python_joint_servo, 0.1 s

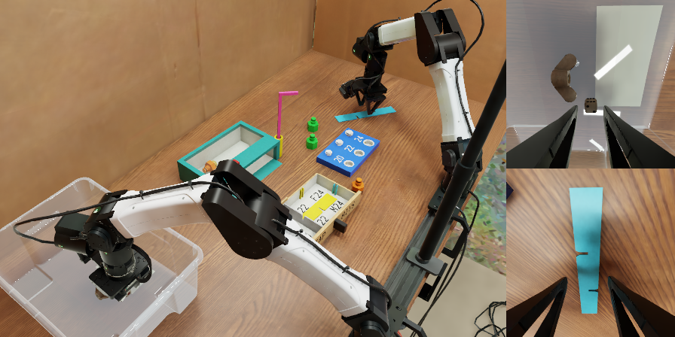R joints -33 130 101 -61 0 -87, 360 -488 32, -1 1 -100, 81 -59 -1, 56. L joints 26 138 113 -58 3 24, 449 455 32, 13 0 -99, 3 -100 1, 36. Camera -44 666 779, 46 -60 -66, -79 -61 0
right.servo_j([-0.582, 2.276, 1.755, -1.063, -0.005, -1.524])
right.gripper.move(0.056)
left.servo_j([0.448, 2.405, 1.980, -1.018, 0.058, 0.414])
left.gripper.move(0.036)

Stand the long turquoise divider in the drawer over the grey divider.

right.servo_j([-0.591, 2.281, 1.727, -1.035, 0.004, -1.539])
right.gripper.move(0.057)
